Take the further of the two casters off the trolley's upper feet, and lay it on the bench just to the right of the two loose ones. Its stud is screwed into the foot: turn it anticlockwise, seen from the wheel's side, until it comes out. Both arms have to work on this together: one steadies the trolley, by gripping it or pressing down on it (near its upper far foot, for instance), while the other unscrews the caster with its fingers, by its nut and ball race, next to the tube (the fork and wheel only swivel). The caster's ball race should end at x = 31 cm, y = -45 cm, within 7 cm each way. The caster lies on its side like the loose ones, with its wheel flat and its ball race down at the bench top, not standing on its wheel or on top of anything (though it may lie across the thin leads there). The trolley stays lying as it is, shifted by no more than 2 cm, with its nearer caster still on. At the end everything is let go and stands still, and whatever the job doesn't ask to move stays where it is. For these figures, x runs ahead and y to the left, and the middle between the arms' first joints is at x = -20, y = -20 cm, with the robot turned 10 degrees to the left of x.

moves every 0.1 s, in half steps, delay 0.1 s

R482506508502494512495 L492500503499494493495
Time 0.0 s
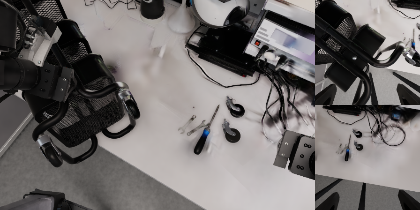C565 R570626282516588545595499468092 L438626325517587546594500466092

R464514515502490522495 L484500507495486485495
R438524527503484536491 L476500512494480478492
R417532534504480545494 L474500516492478471495
R423528530503484540500 L485496511493484474500
R418524532504486543495 L488492513496486473494
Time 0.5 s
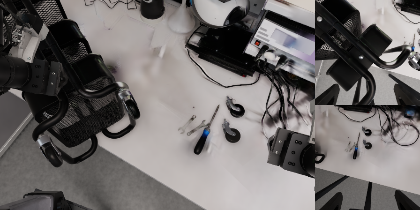C565 R563630286502589546596511475082 L432627327517588545597493477083

R415522535506486543495 L488488513497486471494
R421520535506486539500 L487488510497486471500
R419518541507486542494 L485490511495484470495
R417516546509486542494 L487490510495484470495
R423512542508488540500 L490490509496486473500
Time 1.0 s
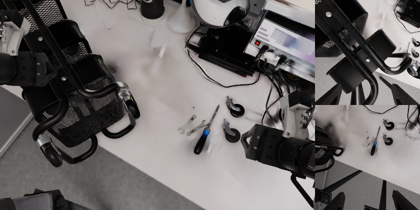C565 R550635290479587545594531484073 L427628330523586545597480488075

R419512545509488542494 L490492509495484470494
R416510548510486545494 L487492510494484467494
R422508544510488541500 L487492510495484470500
R419508545509486542494 L487494510495484470495
R416506548508486544494 L489494511496484468495
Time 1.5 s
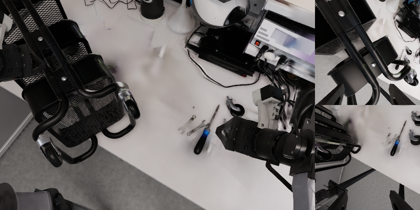C565 R536640297458579544586550492065 L421628334529584546594467501067

R424504545508486540500 L492492510495486470500
R419504545509486542495 L490494513495484470494
R417502546508486544495 L490496515494482467494
R423498542509486542500 L491494511495484470500
R419498545508486544494 L488496514496482468495
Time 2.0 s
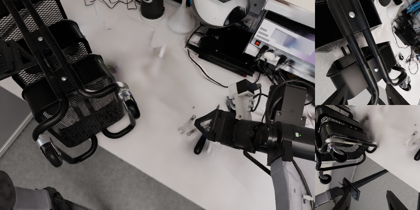C565 R521645305438567541573568500056 L416630337535581546588454514059

R416498548509484547494 L489498517496482468495
R423494542509484542500 L491496516497484469500
R421494546508484544494 L491500522497482469494
R419492547507484546494 L490502524499482470494
R427490542509484542500 L492502525500482472500
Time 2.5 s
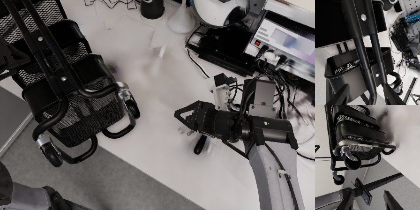C565 R508649312423551538557582506045 L412632339540578548579444526049

R422490544508482544500 L491510527499482470500
R420486548509482547500 L493520527496480466500
R427484542509482542500 L497524525496482468500
R425484541508482540500 L499526523497484471500
R430480541509484536500 L502522522500486474500
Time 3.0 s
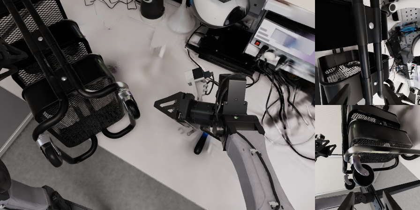C565 R496652320412534533539591510045 L410636343543575550569436536049

R433480538509484532500 L504522523499486476500
R442484533507488525500 L503518520501490481500
R453482526506490517500 L503514519502494484500
R461480521506494511500 L507510516503498488500
R467482519505494509500 L508510512503500488500
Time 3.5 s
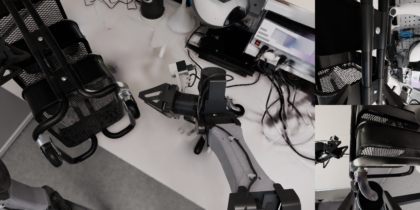C565 R485653327407522529526596513045 L409640346545572553561432541049

R474482517506494507500 L509508510502500490500
R477482521507496505500 L512510507500502489500
R478482521507496503500 L512508507502502490500
R477480521507498503500 L512510507500502489500
R476482523507498503500 L512510507500502489500
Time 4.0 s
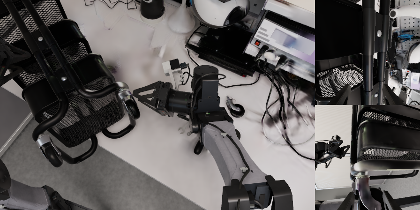C565 R482653328406520527524596513045 L409641347544572553561432541049

R481486520506500502500 L513506505502502490500
R487486521506500502500 L513506505500502489500
R493486519506500500500 L514504503500502489500
R493484517508500501500 L514500503502502490500
R494484515508500501500 L514500503502502490500
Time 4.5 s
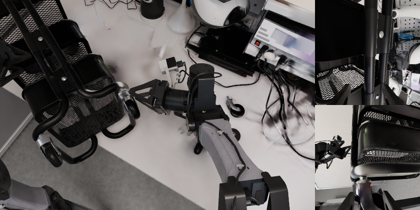C565 R480653329406520527524596513045 L409642347544572554560432542049

R493488512506500500500 L512502503501504492500
R494488510 L510500502500502494500
R495492507 L506500500
R497496503 L504502501
hold
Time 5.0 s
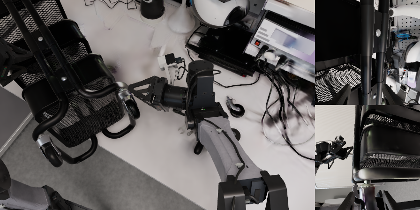C565 R479651331406519528524596516045 L410642347548569554558429540049

hold
hold
hold
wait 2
R496500500 L506510507
R488502502 L512520513
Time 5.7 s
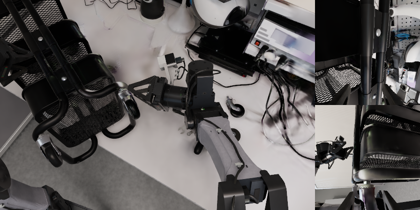C565 R479651331406519528524596516045 L411643348548569554557429541049

R484502502 L516528519
R482502501 L513526522
R488502504 L504518521
R490500504 L501514520502498505500
R491500505 L498512516502496505500
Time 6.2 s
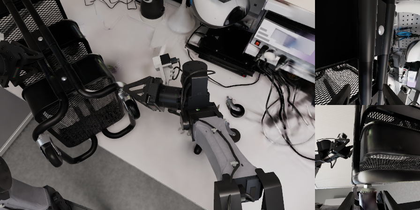C565 R476652331406519527524596516045 L415647350550569552556428540049

R490500503 L498516514500496506500
R492500503 L496514511500496506500
R492500503 L495512513500496506500
R492502503 L493514512500496506500
R492502503 L493514508499496508500
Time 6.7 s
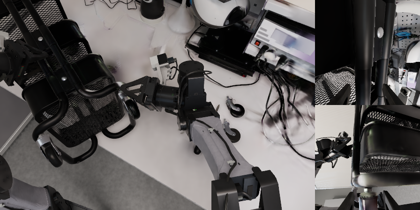C565 R474652331406519527524596515045 L417649353551568553556427540049

R492500503 L491510505499496508500
R495500502 L488506504499496508460
L486504503499496508460
L488504502499496508470
L491496505502498505477
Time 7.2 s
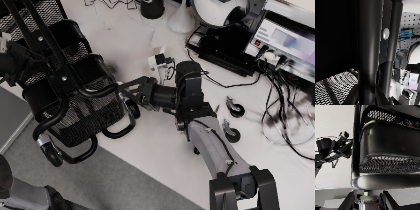C565 R472652331406519527524596515045 L417651353550569552557428541024

L491496505502498505477
L491496505502498505477
L492496503
L492496503
L492498503
L492496503
L492496503
L494496504
L494496504
L494496504
L494496504
L494496504
L494496504
L494496504
L496496505
L496496505
R503498503 L496496505
R507498505 L494496504
R508498507502500501494 L494496504
R511496511502500501494 L496496505
R510496508 L497496503
R506492507 L497496503
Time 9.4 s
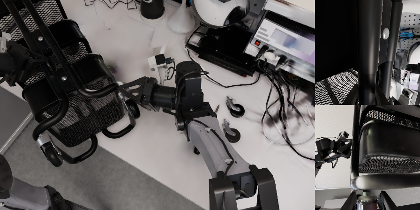C565 R472653331406519527524596515039 L417651353550569552557429541024

R504492506 L497496503
R504492506 L497496503
R504492506502498501461 L499496504
R505494504502498501461 L499496502
R503498503500500500472 L501496503
R503498503500500500472 L502496501
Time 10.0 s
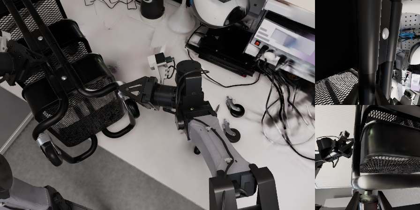C565 R472652332405518526523596516029 L417651353548570552558430540023

R503498503500500500472 L502496501
R503498503
R504498501
R504498501
hold
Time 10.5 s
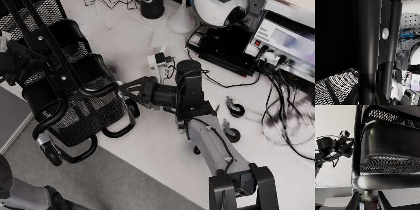C565 R472652332405518526523596517029 L417651353548570552558430540023

hold
hold
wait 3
R502498501500502500514
R502498501500502500506
R502498501500500500505
